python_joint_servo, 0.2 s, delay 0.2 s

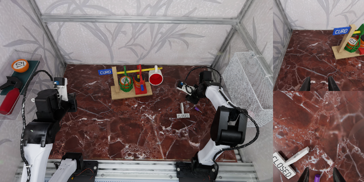R joints -6 100 72 -41 -14 -64, 396 -305 106, 38 20 -90, 83 -51 23, 38. L joints -2 43 64 -50 -1 -1, 246 302 334, 87 0 -49, 0 -100 0, 28. Camera -146 6 945, 57 0 -82, 2 -100 1
right.servo_j([-0.098, 1.739, 1.252, -0.722, -0.239, -1.123])
right.gripper.move(0.038)
left.servo_j([-0.027, 0.754, 1.120, -0.872, -0.026, -0.026])
left.gripper.move(0.028)

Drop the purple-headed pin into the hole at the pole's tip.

right.servo_j([-0.134, 1.909, 1.465, -1.061, 0.004, -1.057])
